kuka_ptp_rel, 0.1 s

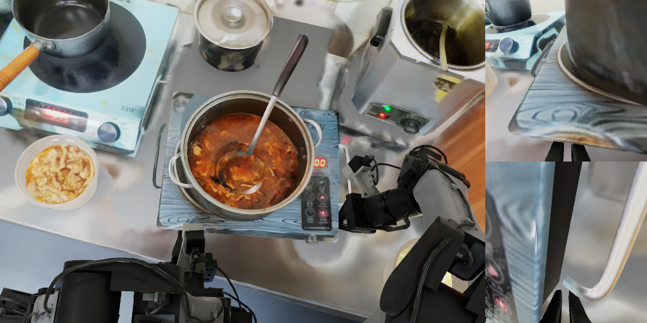R joints -16 111 73 -63 -22 -35, 304 -245 44, -8 42 -90, 27 -87 -42, 9. L joints -79 113 44 -45 -71 -108, 205 51 51, 91 31 -29, 29 -95 -12, 9. Camera 11 6 872, 41 -4 -91, 21 -97 13

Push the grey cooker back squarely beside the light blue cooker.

R: PTP_REL {A1 0.02, A2 -0.16, A3 -0.27, A4 0.34, A5 -0.10, A6 0.21}
R: GRIP(10.1)
L: PTP_REL {A1 0.20, A2 -0.11, A3 -0.17, A4 0.61, A5 0.10, A6 0.63}
L: GRIP(9.1)
